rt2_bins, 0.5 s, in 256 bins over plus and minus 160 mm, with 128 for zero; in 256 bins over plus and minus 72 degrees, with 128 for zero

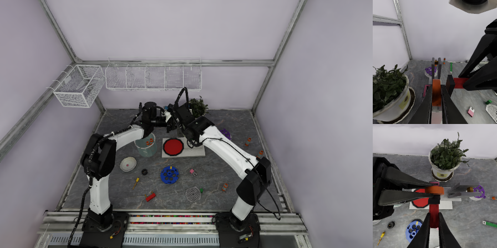R 364 -72 265, 68 4 -73, 5 -100 -1, 16. L 417 -53 246, 5 -99 -12, -100 -5 1, 15. Camera -132 -64 886, 64 0 -77, 0 -100 0

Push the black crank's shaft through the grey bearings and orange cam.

0 126 128 128 128 129 129 255 128 128 128 127 127 128 172
